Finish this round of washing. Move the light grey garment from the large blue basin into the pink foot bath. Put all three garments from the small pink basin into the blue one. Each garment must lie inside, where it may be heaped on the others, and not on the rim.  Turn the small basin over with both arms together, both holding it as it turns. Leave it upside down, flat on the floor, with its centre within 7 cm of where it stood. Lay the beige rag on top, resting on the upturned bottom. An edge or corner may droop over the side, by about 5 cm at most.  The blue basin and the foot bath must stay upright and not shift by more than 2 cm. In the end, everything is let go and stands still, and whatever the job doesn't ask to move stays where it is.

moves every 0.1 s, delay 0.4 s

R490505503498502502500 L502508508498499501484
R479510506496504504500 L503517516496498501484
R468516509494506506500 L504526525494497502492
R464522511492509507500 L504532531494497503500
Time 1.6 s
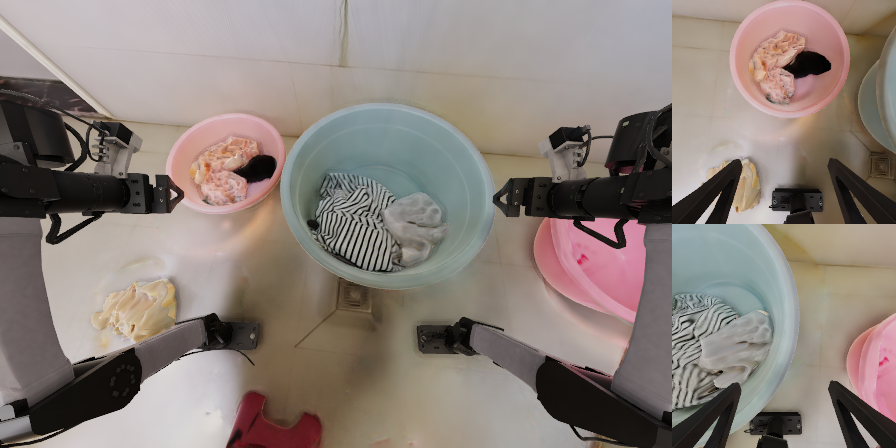C569 R594605300501589546600503493092 L406606310498588547600502500092

R469521511492511507500 L503528530495496504500
R472521510492514506500 L503527531496495504500
R473521510491517506500 L502527533496495504500
R473522509491517506500 L502529533496495504500
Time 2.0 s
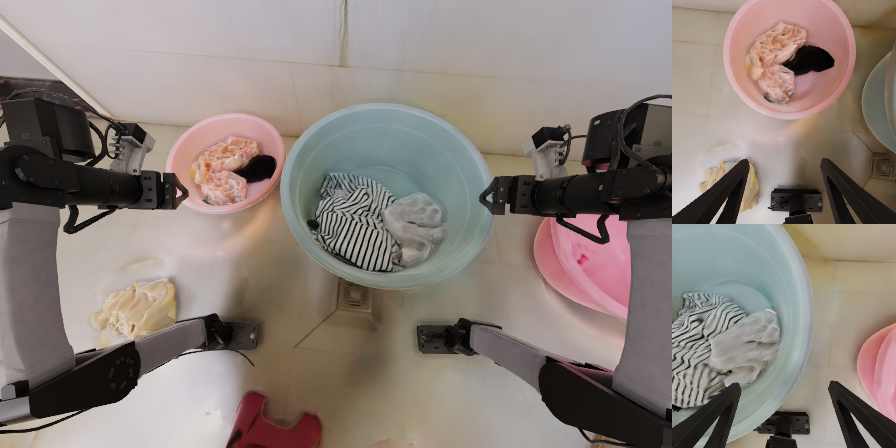C569 R587608301497590543600506493092 L407612313497591541600503500077

R477522508491518505500 L503531533495495504500
R482521506491519504500 L504530533495495504500
R485520504492519503500 L504528532496495504500
R488520503491519503500 L504525534497495505500
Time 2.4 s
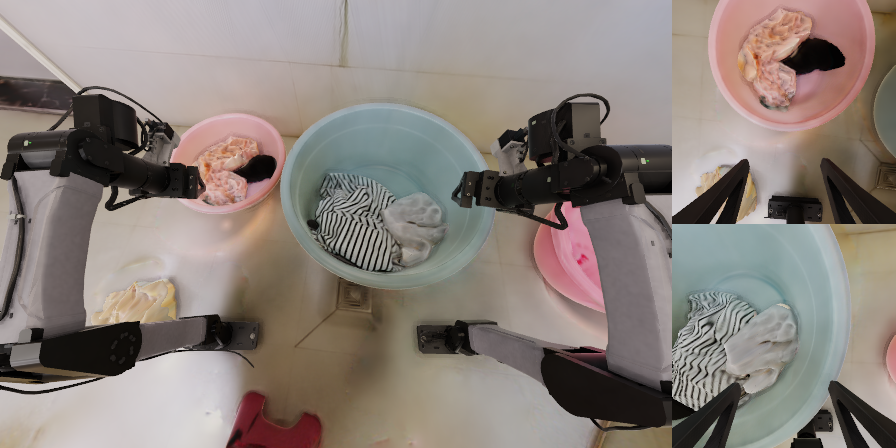C569 R576614305494593535598512484092 L409622322494594535600506502077

R490521502491520502500 L504521536498495505500
R492520501491519501500 L504518536499495505500
R492519500492518501500 L503519534498495504500
R493517499492516500500 L503518529498496504500
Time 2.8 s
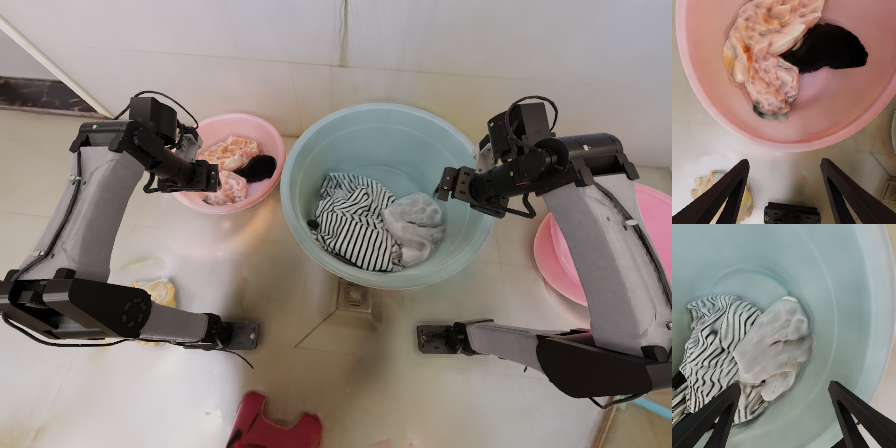C569 R569620307494596528594515469092 L411634331490596525600509504077

R495515499493514500500 L503515525498496504500
R496514498493512500500 L503512520498497504500
R498510498494509499500 L502506515499498503500
R498509497495508499500 L501505511498498503500
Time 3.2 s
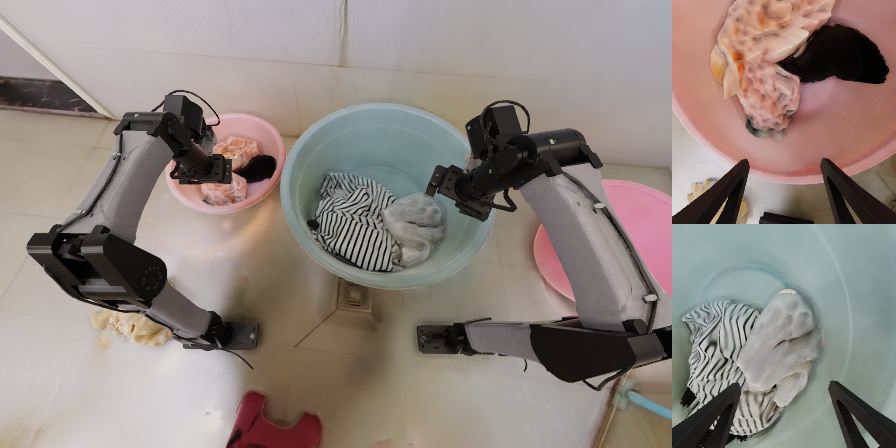C569 R565625309495597522587515453092 L412643340486597519599513507077

R497508497495506499500 L501504508498498502500
R498507497496506499500 L502505507497498502500
R498508497495505499500 L502506504497499502500
R498507497496505499500 L502506504497499503500
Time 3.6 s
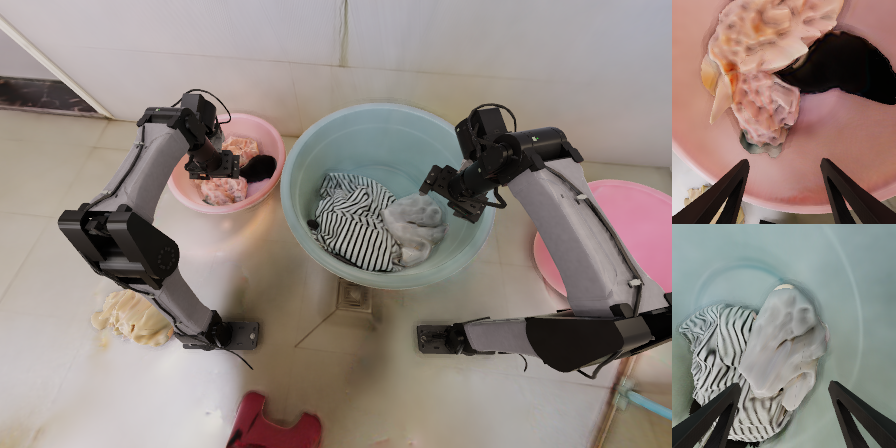C569 R563628309496598518582514444092 L413648347484597517599515509077

R498508496495504498500 L502506503496499503500
R497507496495504498500 L502506504496499503500
R498506496496503498500 L502504501496499502500
R500505496496503498500 L501502496496499502500
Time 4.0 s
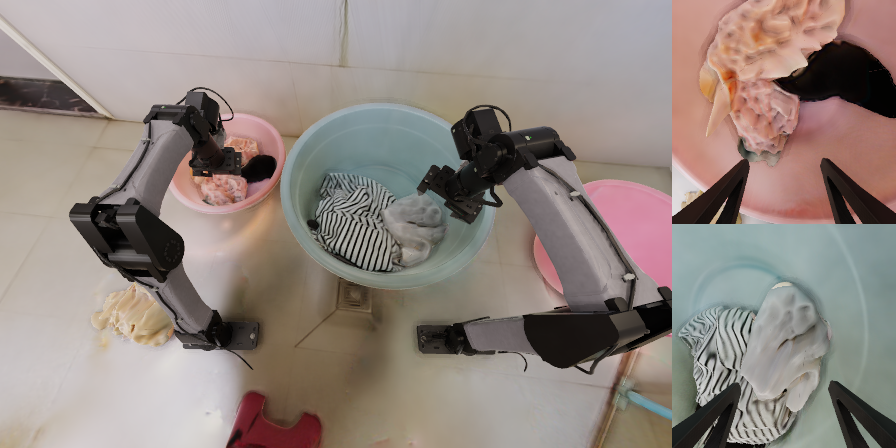C569 R562629309496598517579514440092 L414650350483597517598515510077

R501503496497502498500 L500500495496499502500
R501503496497502498500 L500500495497500502500
R501503496497501498500 L500500495497500502500
R501502496497501498500 L500500495496500502500
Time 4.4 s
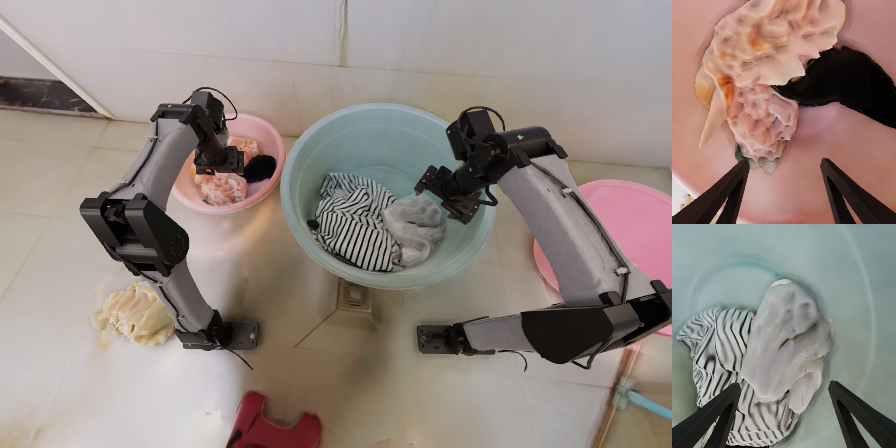C569 R561630310496599515577513438092 L414652352482597517598516511077

R501501497 L501500495497500502500
R501500497 L501501496
R501499497 L500502496
R501498497 L499502498
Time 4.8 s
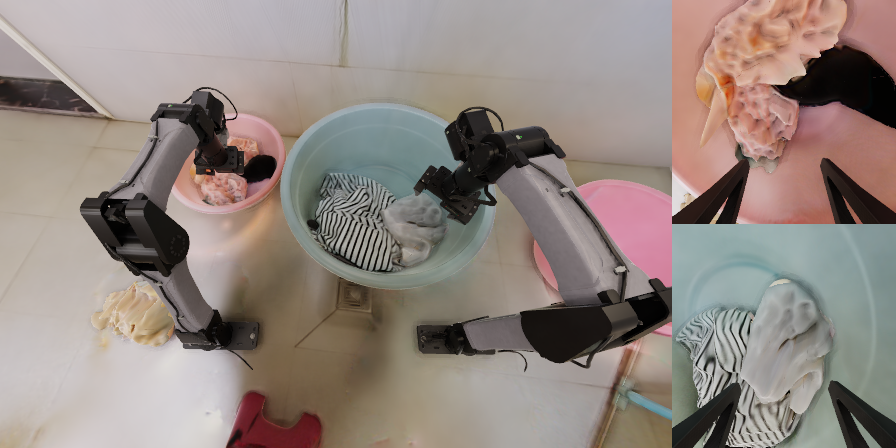C569 R561631310496599515577512437092 L414651352482597516598516511077

R501498498 L499502499
R500498499
hold
hold
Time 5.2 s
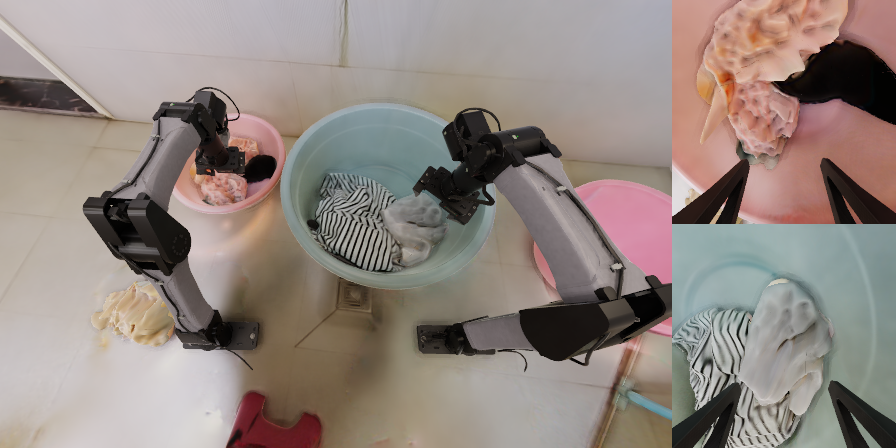C569 R561631310498599514576511436092 L414651351481597515598518510077

hold
hold
R500511501499500500500 L497513502
R500523502498500500500 L495525503
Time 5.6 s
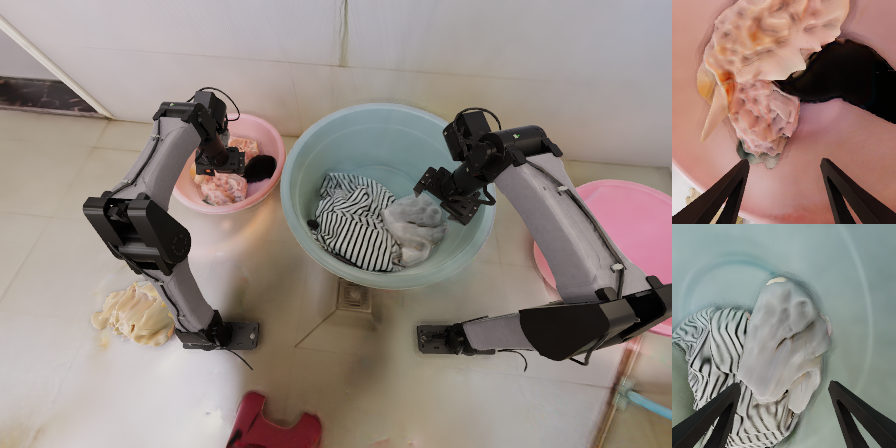C569 R561631309498599513576510436092 L414651351480597514598518510077

R499537502496500499500 L495524503
R499549504495500499500 L497515506
R499543506497500500500 L498504510504500499500
R498538508 L495514511504500499500
R498533509 L492529512503500499500
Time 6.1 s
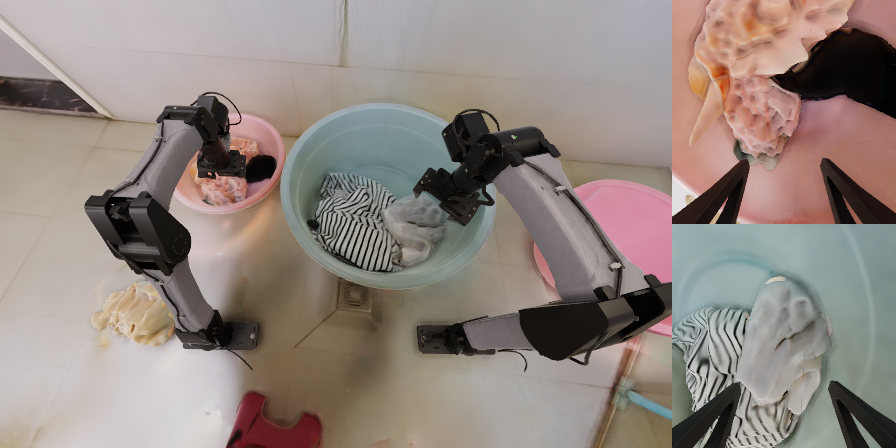C569 R561633309498599511576509436092 L414655350480597511598519510077

R499530508502500501500 L491535511
R499533506 L490540512
R500536505 L490539515504501499500
R501538500 L491537513505501499500
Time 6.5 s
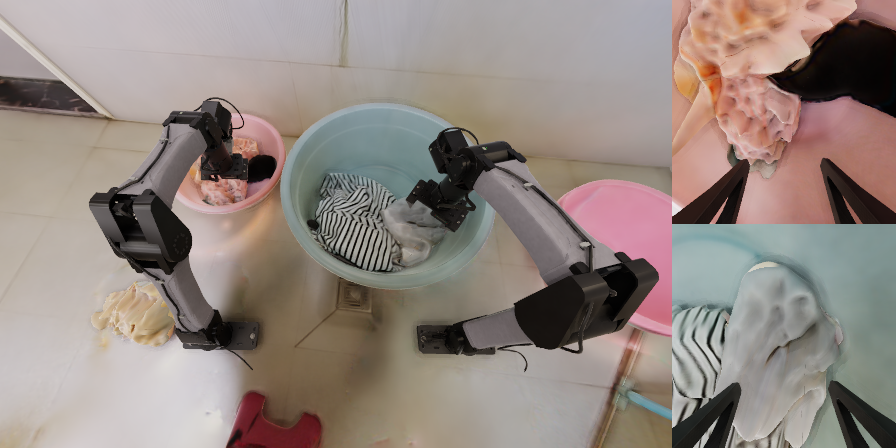C569 R561645309500600505577504436092 L414659350480597511598519510077

R501537498 L490538512505501499500
R502536494 L490542508505501500500
R504541490 L490546503503501500500
R504540489497499499500 L490545503
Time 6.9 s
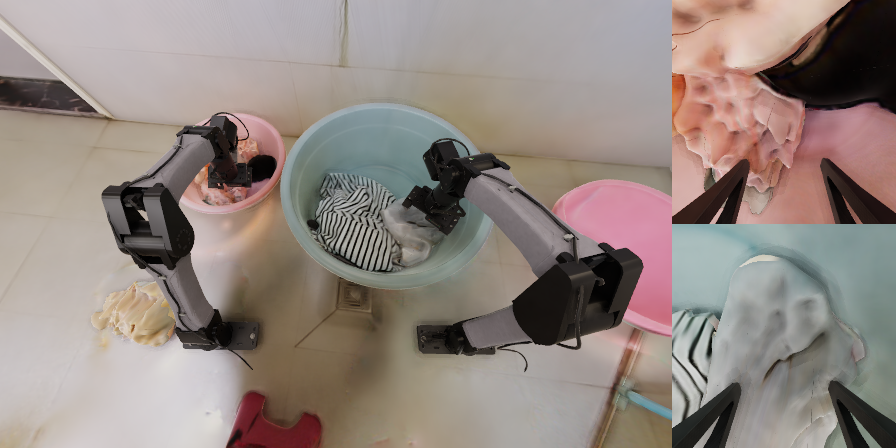C569 R561654309499600506576504436092 L413670350480598509598519510077

R504537489495499499500 L490544503
R504536489494499498500 L490543503
R504535489493499498500 L491543502498501497500
R504534489493499498460 L491542502498501497460
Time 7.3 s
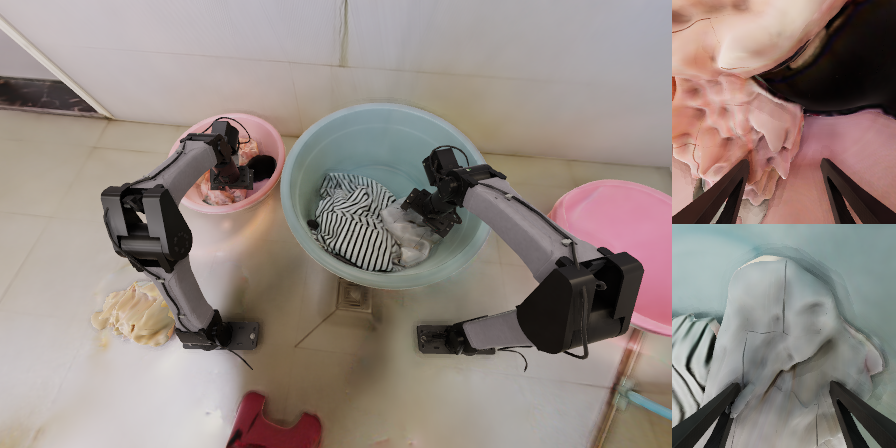C569 R560657310498599512576510435092 L413672351479597514597520511077

R504534488493499498460 L492542501498501496460
R506535483491499498460 L499542502498502493460
R507539478488498497460 L509544503498504491462
R508539478489497496460 L512544504498504489472
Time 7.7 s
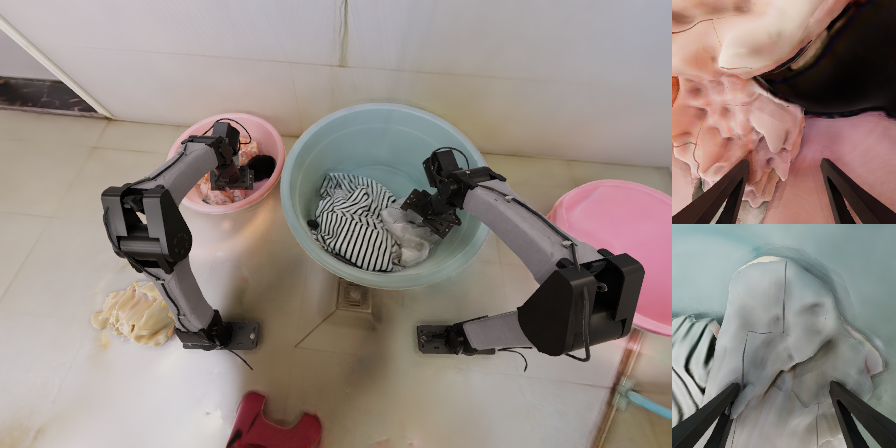C569 R560658311497599514576511435084 L411673351475596515597523512068

R511540475487497494470 L520546505498505486494
R513539471485498493481 L524547505498506485500
R514539470485498493481 L522545504498506486500
R514539470485498493481 L522545504498506486500
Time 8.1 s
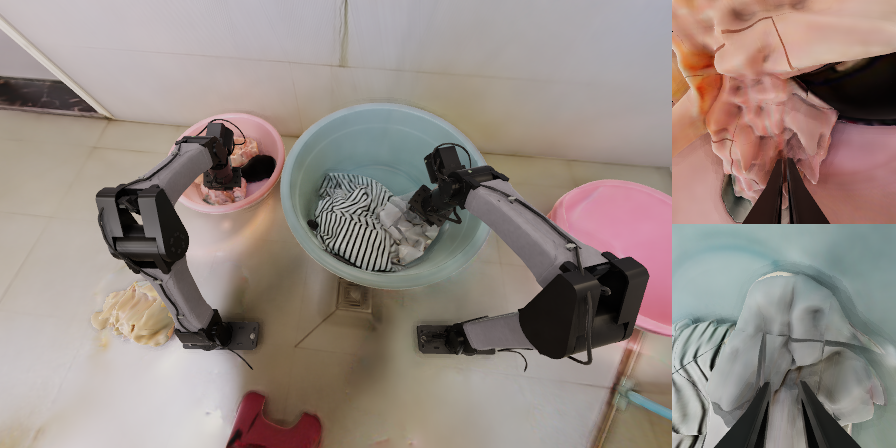C569 R558656314494598520575518436026 L404671351467593514594530516003

R514539471485498493490 L522545504498505486500
R514539470485498493490 L522545504498505486500
R514525472485498493490 L523533505498505486500
R514512473485498493490 L523520505498505486500
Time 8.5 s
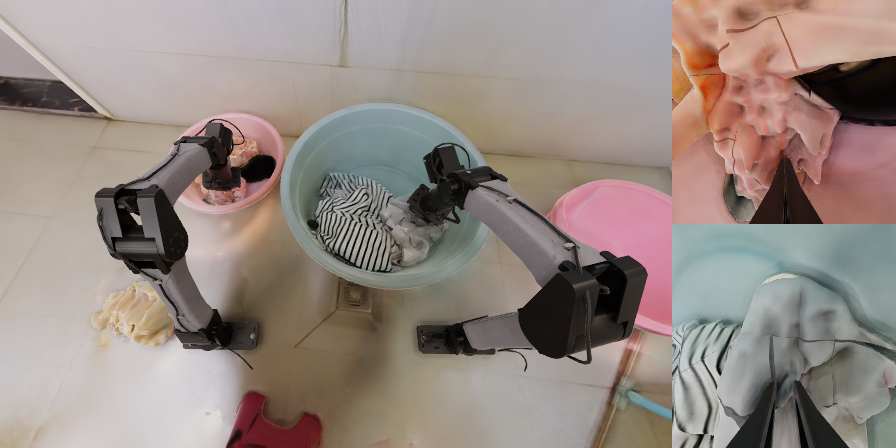C569 R558656315493598521575519436020 L404671351467593514594530516000

R514491473484498493490 L524500506498505486500
R513470475485498493490 L525480507498506486500
R512449478489498495490 L525460506501506486500
R511436480494498498490 L522442505504506489500
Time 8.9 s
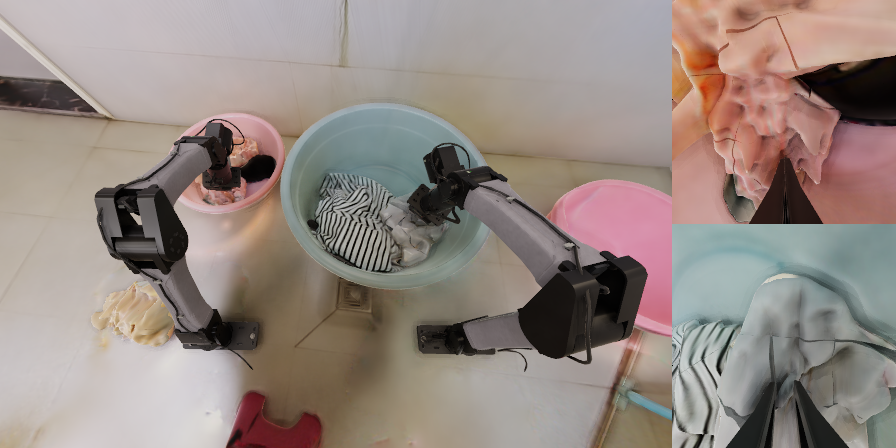C569 R558656315493598521575519436020 L404671351467593514594530516000

R509431481502499501485 L521431498507506490500
R508430481507499503487 L522422493510507490500
R512428480514500504489 L524415490514508488500
R511442484514500504489 L520431493513507490500
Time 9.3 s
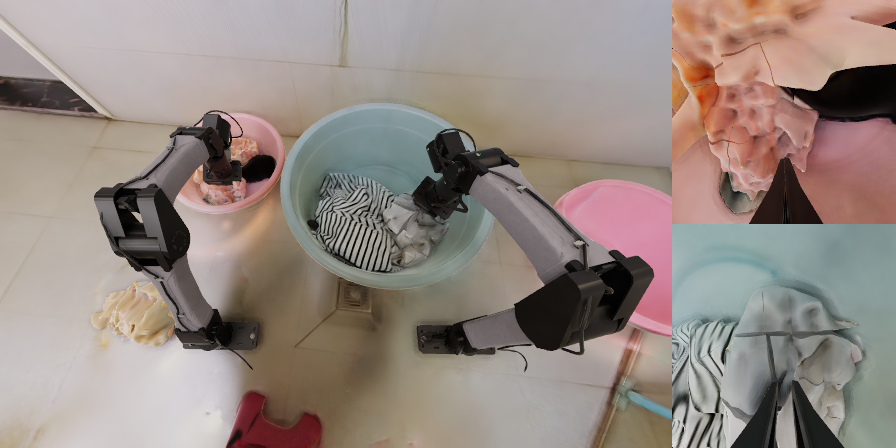C569 R560645314499599515575511435015 L408666353476596515597522514000

R513440488519500504490 L521432494516508490500
R517437491522500503490 L524432494517509490500
R520426496528501503490 L528424495521510489500
R526415497532501501490 L530413497524511490500
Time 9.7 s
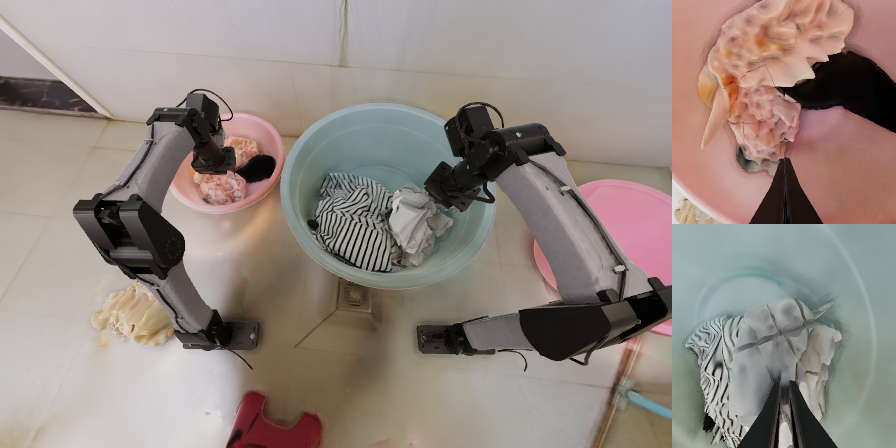C569 R561627312498598521575516435011 L412649353484596522598514513000

R520433497526500500491 L524429499520509492500
R522434497526499498491 L524429500521510494500
R524436498525499497491 L525430499521510495500
R529425499529500496491 L528421499523511496500
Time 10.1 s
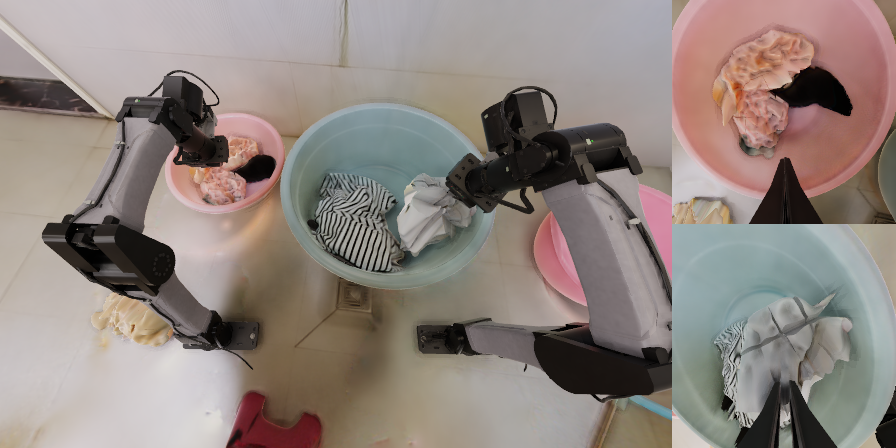C569 R565612308496593536573527437011 L417634351492594533599505510000

R521435500527499497491 L523430499521510496500
R517439498526499497491 L521427497522510497500
R515445498524498497491 L521427496522510497500
R512453501520498497491 L520434498520509497500
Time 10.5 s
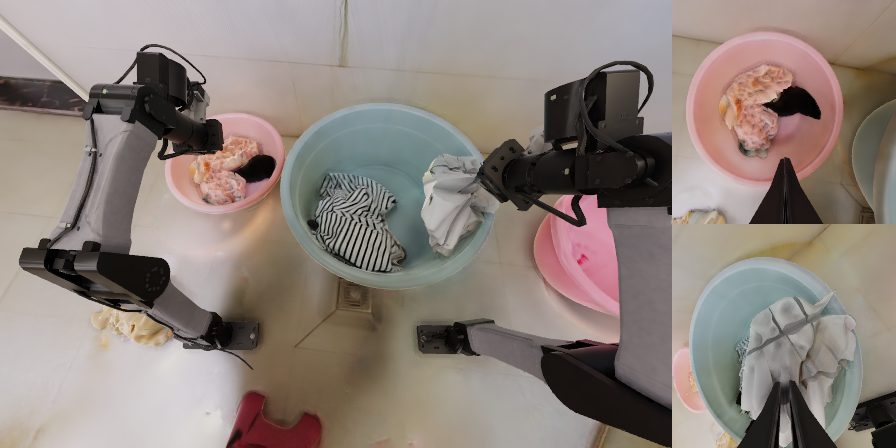C569 R572597306498586552572537442010 L423619352497588547600500506000

R507461502518498498491 L517445497517508498500
R501469502515497499491 L512460495512507498500
R501473503514497499491 L510466495510506498500
R501473503514497499491 L510466496511506498500
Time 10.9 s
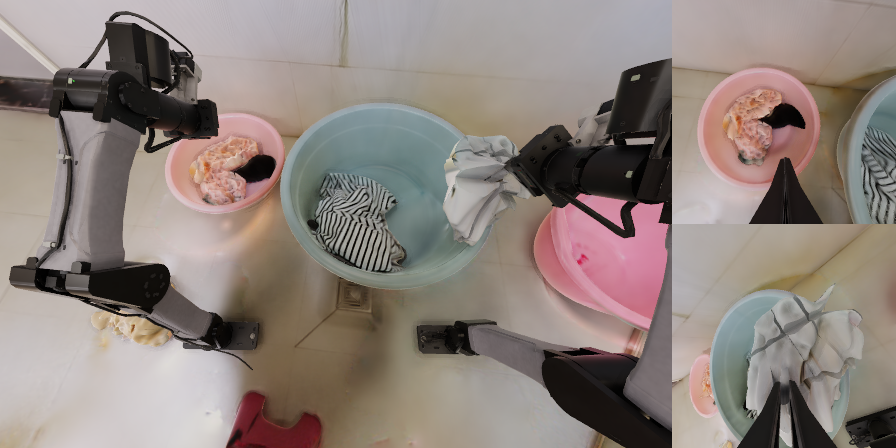C569 R577586305501578563572543446010 L428602353501580561600498500000

R501473503514498500491 L511467497511506498500
R500473504514498500491 L511469497511506499500
R500476506513499500491 L510469497511506499500
R499481509511499500491 L508470498510506499500
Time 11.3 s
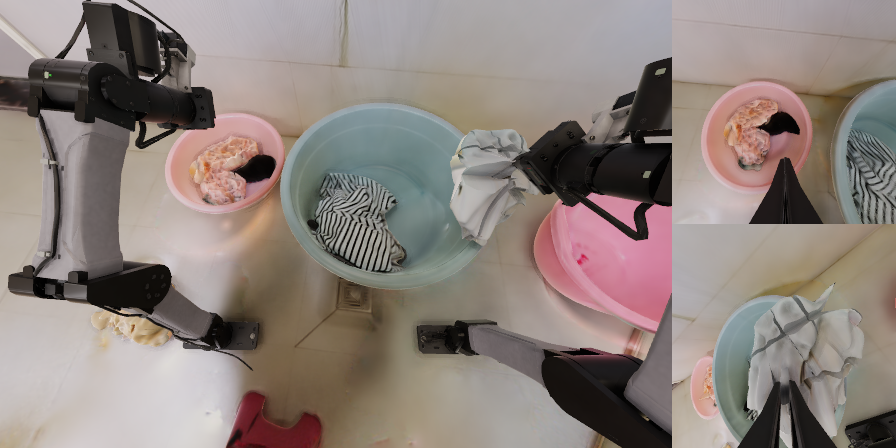C569 R578584305502576565573543447010 L430596353503576565600498498000

R500487511508500501491 L507470498510505498500
R500492511505500501491 L506471498510505498500
R500495508503500500491 L506476498508505499500
R499498506 L506478498508505499500
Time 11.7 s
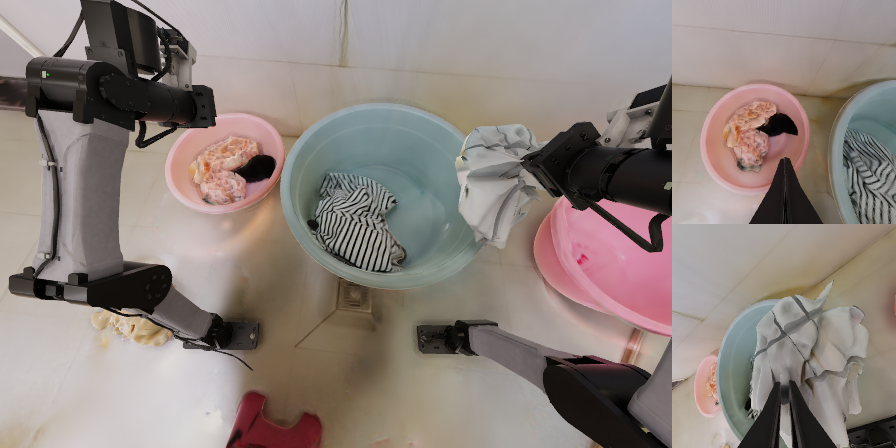C569 R578581303501572569574546451010 L431594353504575566600498497000

R499501504 L505478498508504499500
R499503503 L504482498507503499500
R499504502 L503484499506502499500
R499504501 L502488501505501499500
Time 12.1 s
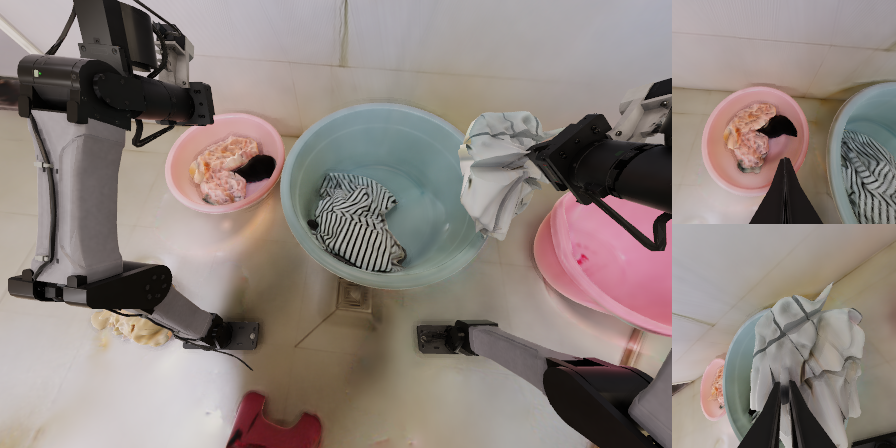C569 R579578305501568574574549454010 L431592353505573568600498495000

R499504501 L502493503503501499500
R499503501 L501497503
R500503500 L501499502
R500502500 L500501502
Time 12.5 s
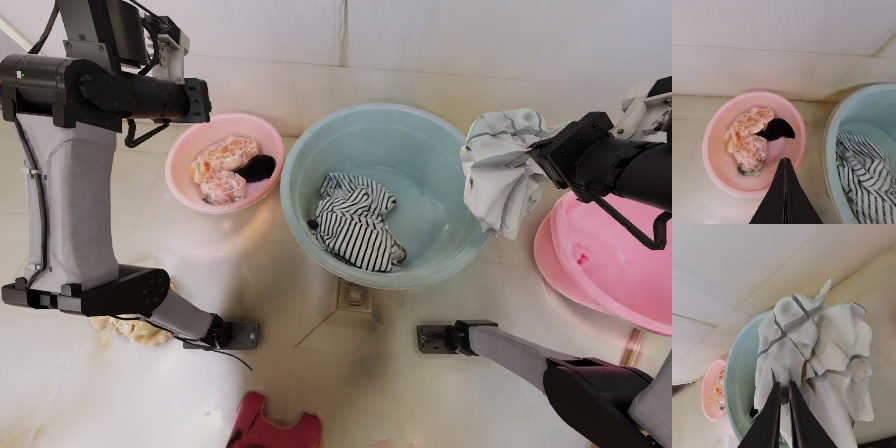C569 R579577305501567574574549455010 L432588352507570571600497492000

L500502501
L500502501
L500502501
L499502501
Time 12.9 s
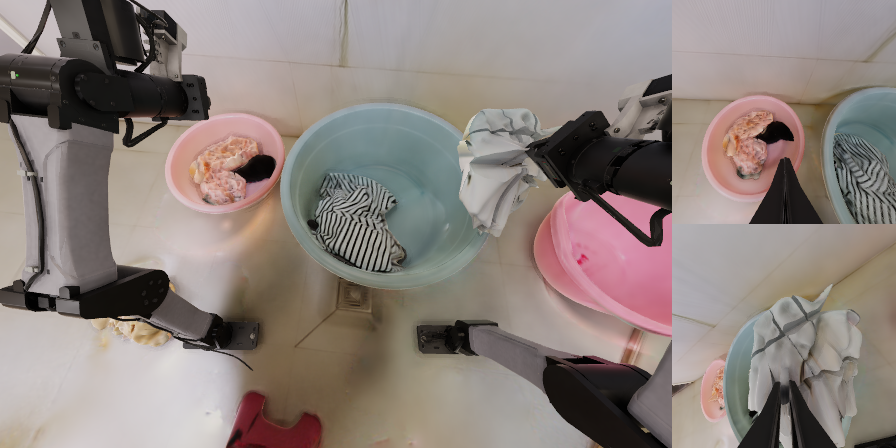C569 R579578306501567574574549454010 L433587352509569572600497491000

L500502500
L500503500
L499503500
L499503500
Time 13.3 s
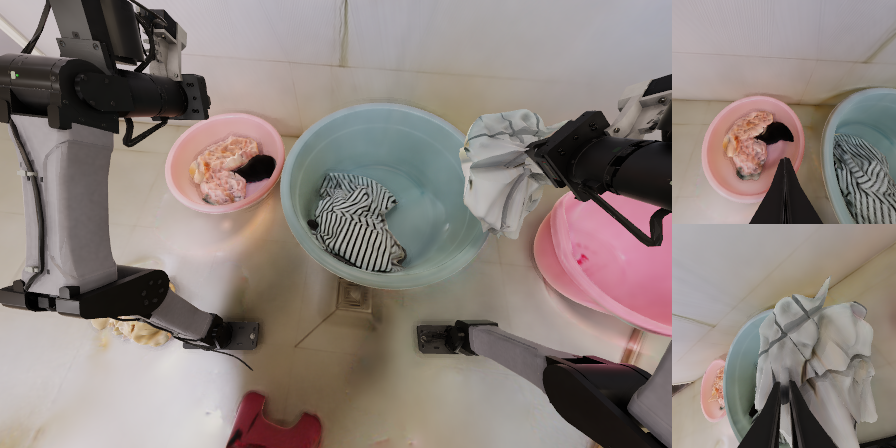C569 R579578306501568574574549454010 L433586353509568573600496491000

L499503500
L500503500
L500503500
L500503500
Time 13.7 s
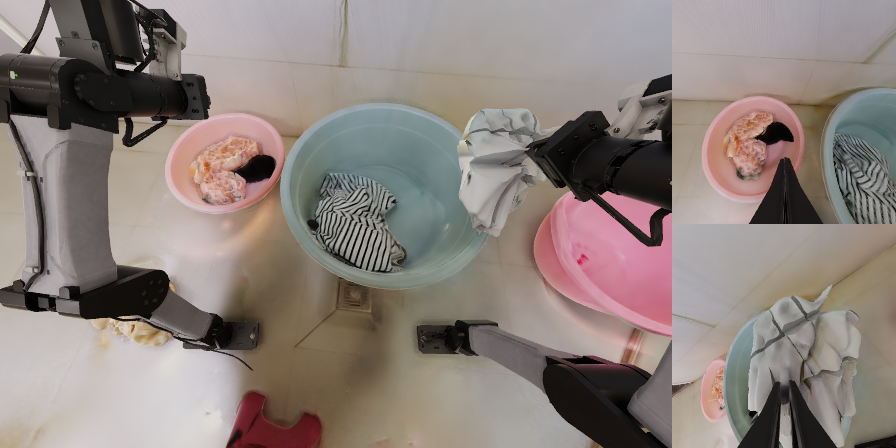C569 R579578306501568574574549454010 L433586353509568573600496491000

L500503500
L499503500
L500503500
L500503500
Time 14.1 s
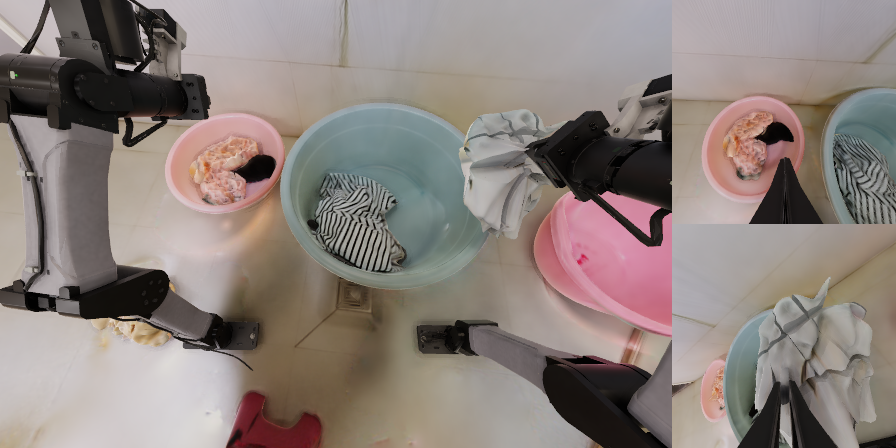C569 R579578306501568574574549454010 L433586353509568573600496491000

L500503500
L499503500
L500502500
hold
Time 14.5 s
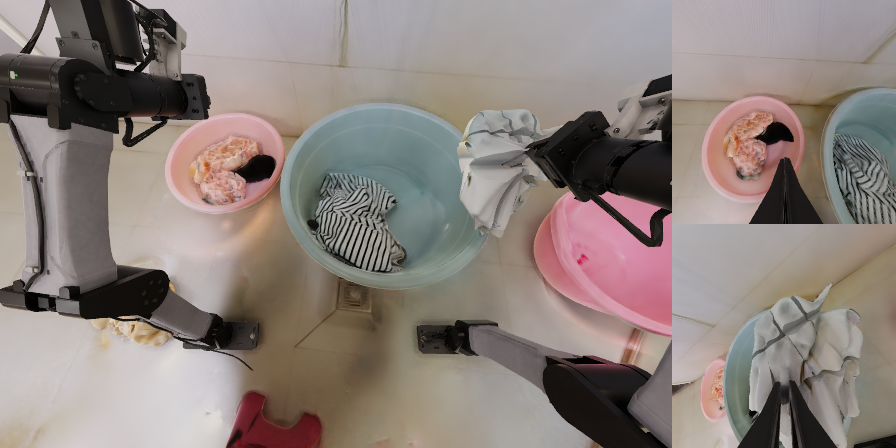C569 R579578306501568574574549454010 L433586353509568573600496491000

hold
hold
hold
hold
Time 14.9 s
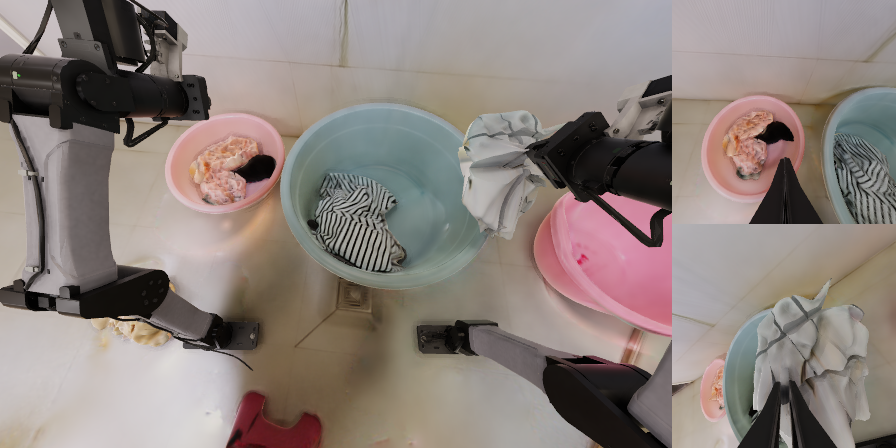C569 R579578305501568573574549454010 L433587353509569572600497491000

hold
hold
hold
hold
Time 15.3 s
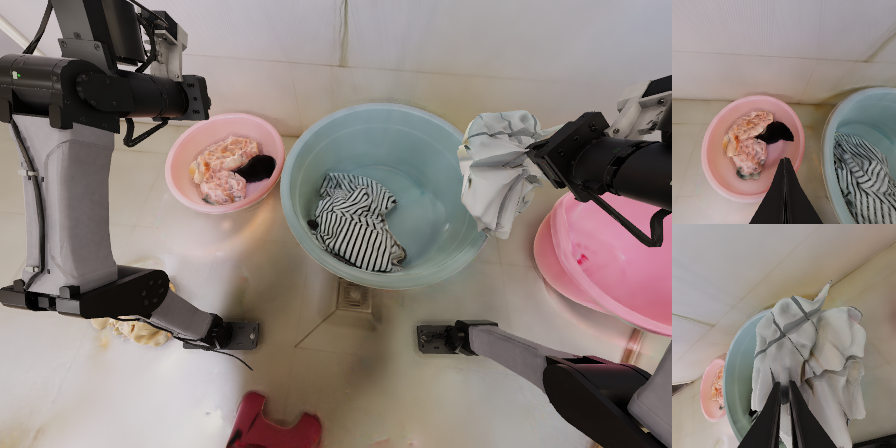C569 R579578305501568573574549454010 L433587353509569572600497491000

hold
hold
hold
hold
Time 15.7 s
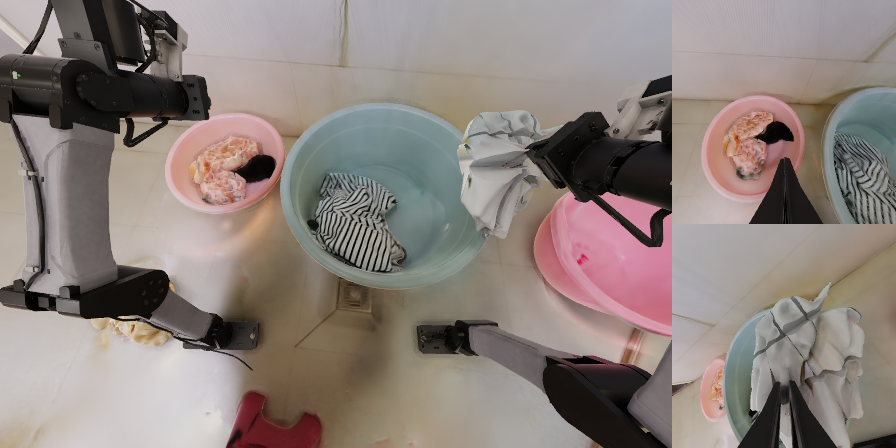C569 R579578305501568573574549454010 L433587353509569572600497491000

hold
hold
hold
hold
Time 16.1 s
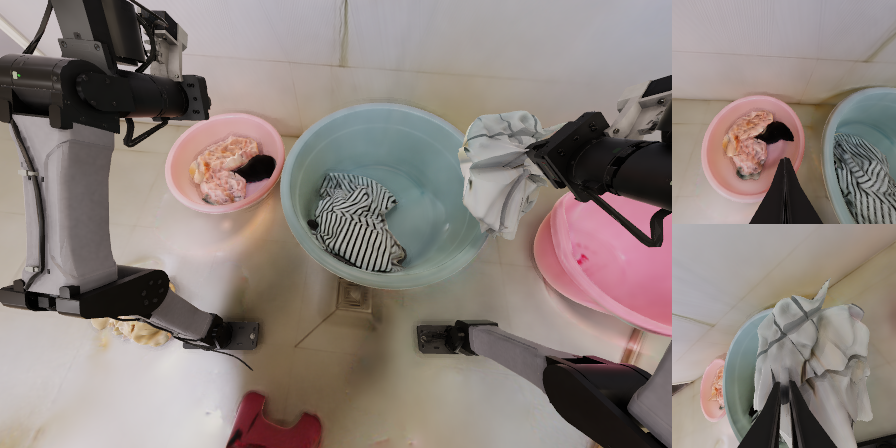C569 R579578305501568573574549454010 L433587353509569572600497491000

hold
hold
hold
hold
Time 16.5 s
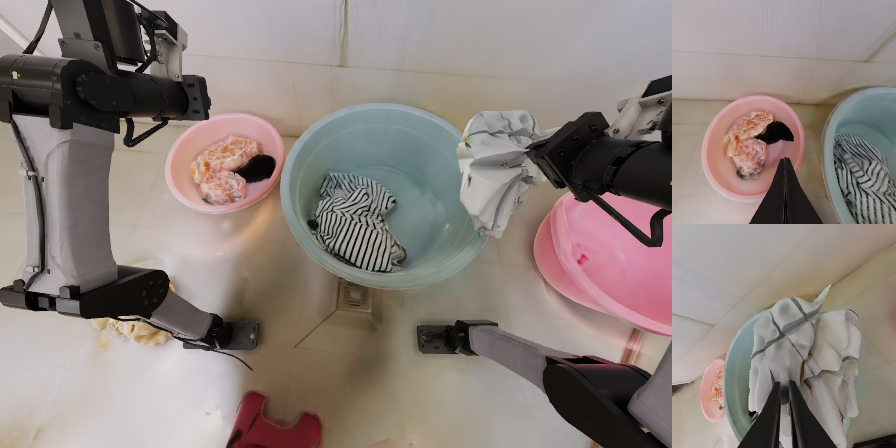C569 R579578305501568573574549454010 L433587353509569572600497491000

hold
hold
hold
hold
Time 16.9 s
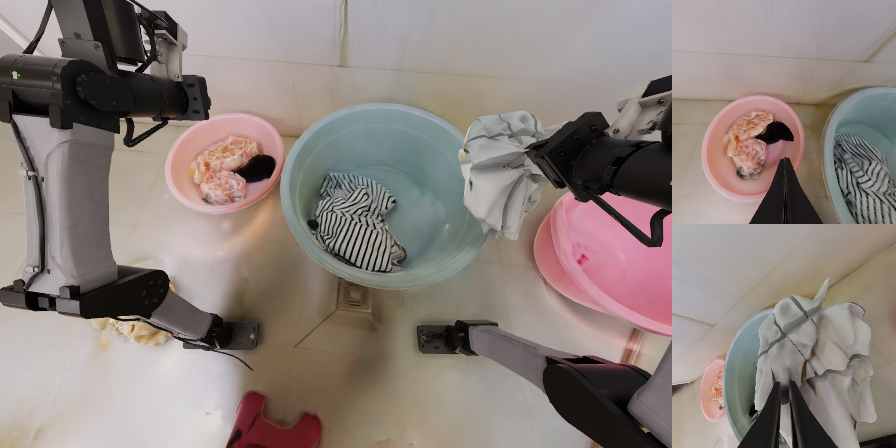C569 R579578305501568573574549454010 L433587353509569572600497491000

hold
hold
hold
hold
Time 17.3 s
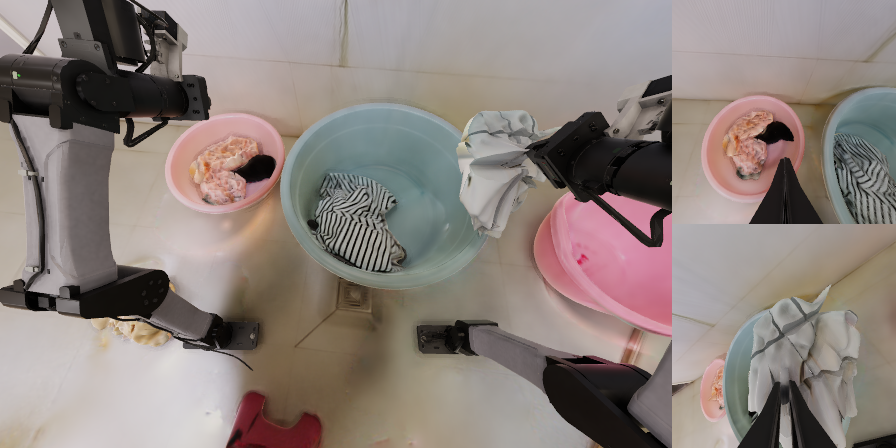C569 R579578305501568573574549454010 L433587353509569572600497491000

hold
hold
hold
hold
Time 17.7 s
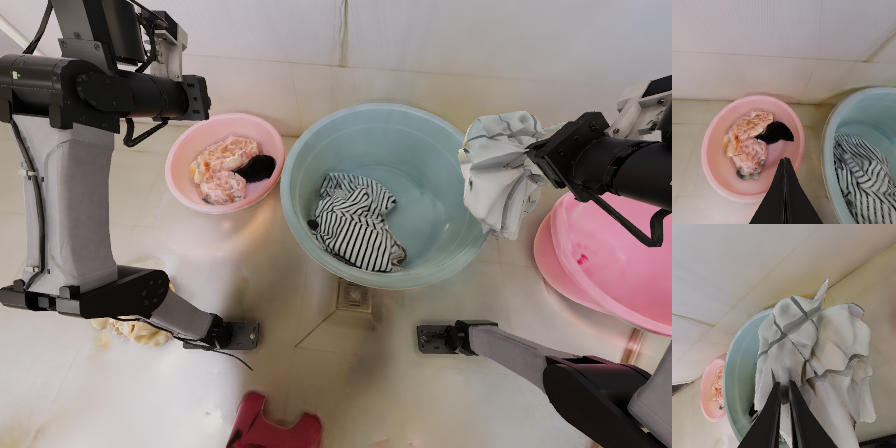C569 R579578305501568573574549454010 L433587353509569572600497491000

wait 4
R512497499501504500491 L496512500497499502540
R524495498502509500491 L493524500493499503540
R536492496503513500491 L490538500489499505540
R543491495504516499491 L487545500487499506538
R541490495504515499491 L485544500488499507529
R541490495504515499491 L484545501488499508511
R542489495504515499491 L481547502487498509500
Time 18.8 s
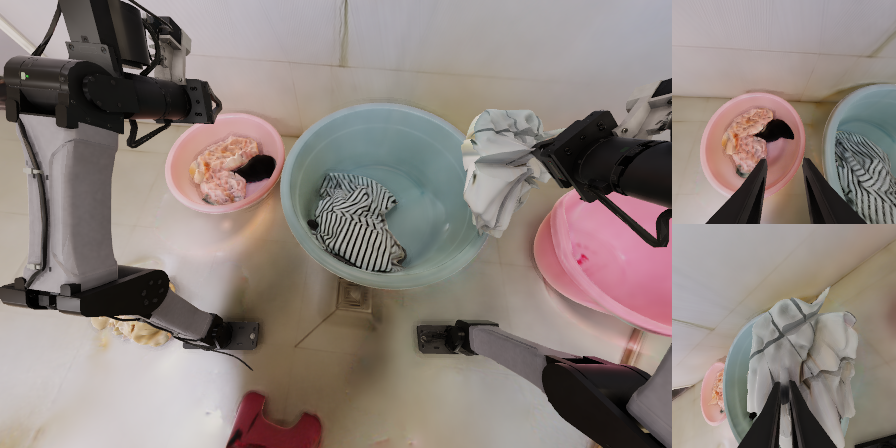C569 R582578305504567574572549451010 L433590352508571570600497492043

R544491496504515499491 L479548503487498509500
R545495497502515499491 L478552504486498509500
R546498499501514499491 L477554503485498509500
R546497499501514499491 L478553502486498509500
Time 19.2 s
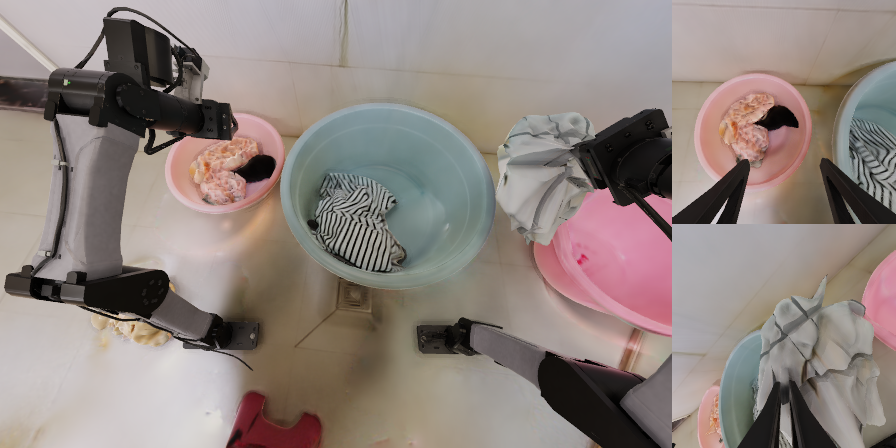C569 R595576303518566573562551440010 L432603351505580560600500491076

R532497500502509499491 L482538502490499507500
R531497500502509499491 L482538501490499507500
R535497499501510499491 L481539502490499508500
R544498498501512499491 L478548501487499509500
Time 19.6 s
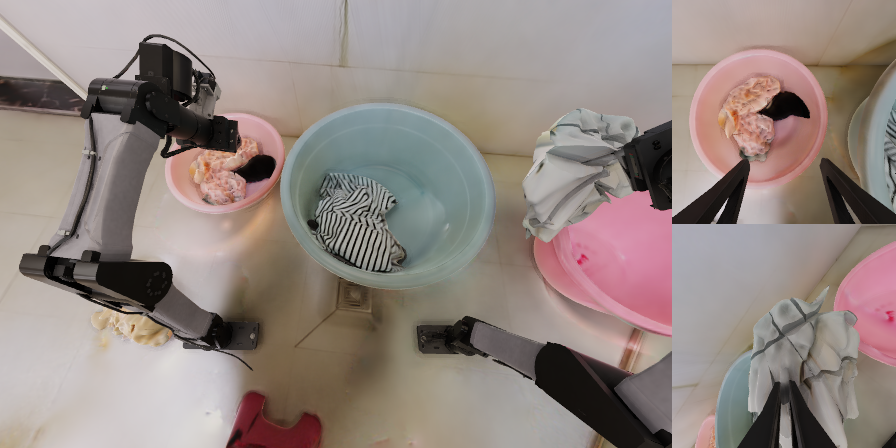C569 R609575301531565569550551430010 L428617352499587548600506492076

R533499500501509499491 L481541501489499507500
R532502498500508499491 L481540500489499507500
R535500496501509499491 L480539500489499507500
R546500494501512499491 L479545499487498508500
